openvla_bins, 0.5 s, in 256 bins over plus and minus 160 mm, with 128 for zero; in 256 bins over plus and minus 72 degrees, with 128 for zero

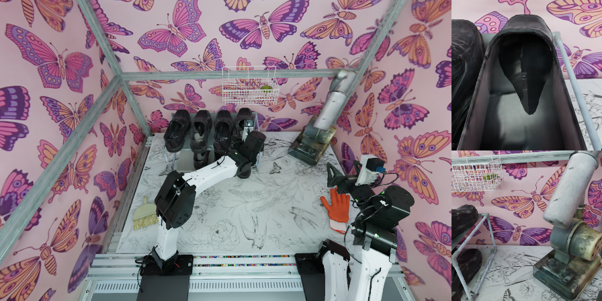R 393 48 627, -11 -74 67, 99 -7 8, 92. L 94 -59 845, 6 -50 87, 100 2 -5, 92. Camera 868, -1 -64 -77

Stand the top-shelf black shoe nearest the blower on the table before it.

128 128 128 128 128 128 255 128 128 128 128 128 128 255
